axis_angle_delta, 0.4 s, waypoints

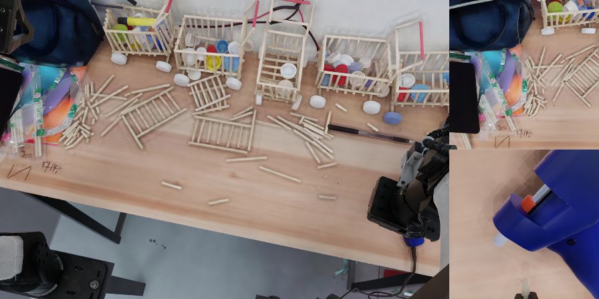R 201 -315 38, 0 0 -100, -20 -98 0, 3. L 274 279 293, 44 1 -90, 0 -100 -1, 94. Camera 20 -75 683, 36 7 -93, 20 -98 0

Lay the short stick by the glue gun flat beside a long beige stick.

right position: -1.1 9.5 4.7; rotation: 0.04 0.02 1.00 5.8; gripper: 0.0
left position: 0.0 0.0 0.0
